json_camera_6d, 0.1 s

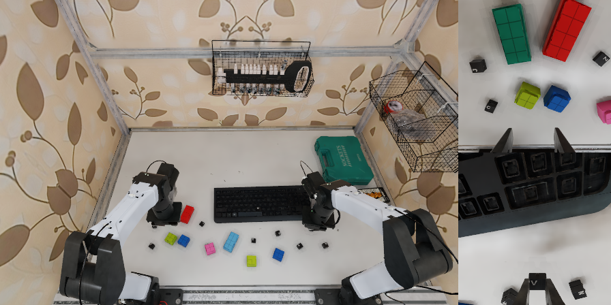R 296 266 887, 1 64 77, 99 12 -12, 14. L -201 239 840, 1 64 77, 100 0 -1, 36. Camera 905, -1 -63 -78
{"right": {"position": [0.296, 0.266, 0.887], "rotation": [0.169, -0.761, 0.626, 0.985, 0.123, -0.117], "gripper": 0.014}, "left": {"position": [-0.201, 0.239, 0.840], "rotation": [0.008, -0.768, 0.640, 1.000, 0.001, -0.011], "gripper": 0.036}}

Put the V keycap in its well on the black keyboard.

{"right": {"position": [0.293, 0.265, 0.886], "rotation": [0.167, -0.761, 0.627, 0.986, 0.120, -0.117], "gripper": 0.000}, "left": {"position": [-0.201, 0.239, 0.840], "rotation": [0.008, -0.768, 0.640, 1.000, 0.001, -0.010], "gripper": 0.036}}
